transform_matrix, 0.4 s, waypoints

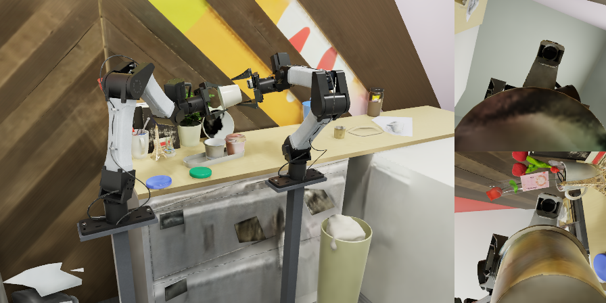R 234 -192 282, 50 84 -22, -8 -21 -97, 91. L 244 -137 263, 6 -99 11, 33 12 93, 87. Camera -939 439 555, 83 -42 -36, -45 -89 0
right matrix: 0.863 -0.081 0.499 0.234 -0.505 -0.209 0.838 -0.192 0.036 -0.975 -0.221 0.282; gripper: 0.091
left matrix: 0.941 0.334 0.055 0.244 0.016 0.120 -0.993 -0.137 -0.338 0.935 0.108 0.263; gripper: 0.087

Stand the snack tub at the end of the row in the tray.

right matrix: 0.838 -0.075 0.541 0.206 -0.538 -0.285 0.793 -0.235 0.095 -0.955 -0.279 0.310; gripper: 0.092
left matrix: 0.949 0.307 0.072 0.247 0.043 0.102 -0.994 -0.109 -0.312 0.946 0.084 0.267; gripper: 0.070
